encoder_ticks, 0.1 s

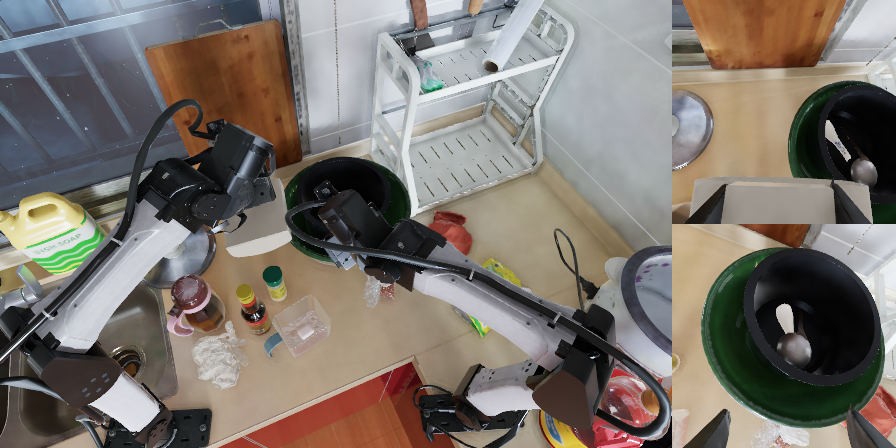R joints 48 79 74 -45 26 2, 299 -85 237, 71 14 -69, 46 -83 31, 73. L joints -41 96 110 -67 -27 -46, 354 99 312, 70 0 -71, 16 -97 17, 60. Camera -112 -47 875, 55 -2 -83, -5 -100 -1
2594,2947,2889,1540,2348,2074,73,1576,3145,3298,1281,1740,1530,60

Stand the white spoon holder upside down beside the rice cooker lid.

2649,2865,2805,1601,2420,1939,73,1576,3145,3298,1281,1740,1530,50
